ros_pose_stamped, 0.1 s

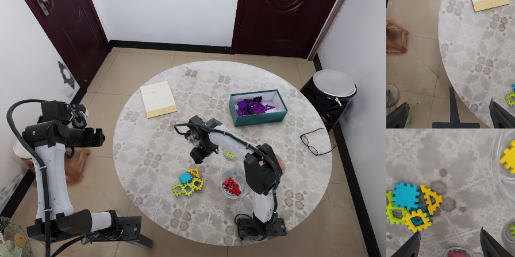R 292 -69 103, 1 11 -99, 71 -70 -7, 69. L 271 356 319, 47 -1 -88, 2 -100 3, 92. Camera -136 -34 980, 56 0 -83, -2 -100 -2
right_pose: {position: {x: 0.2917, y: -0.0689, z: 0.1033}, orientation: {x: -0.923, y: -0.381, z: -0.027, w: 0.051}}
right_gripper: {position: 0.0685}
left_pose: {position: {x: 0.2714, y: 0.3558, z: 0.3189}, orientation: {x: 0.970, y: 0.016, z: 0.243, w: 0.011}}
left_gripper: {position: 0.0918}

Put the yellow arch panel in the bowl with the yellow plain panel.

right_pose: {position: {x: 0.2572, y: -0.0561, z: 0.1015}, orientation: {x: -0.879, y: -0.469, z: -0.037, w: 0.074}}
right_gripper: {position: 0.0700}
left_pose: {position: {x: 0.2715, y: 0.3559, z: 0.3191}, orientation: {x: 0.970, y: 0.016, z: 0.244, w: 0.011}}
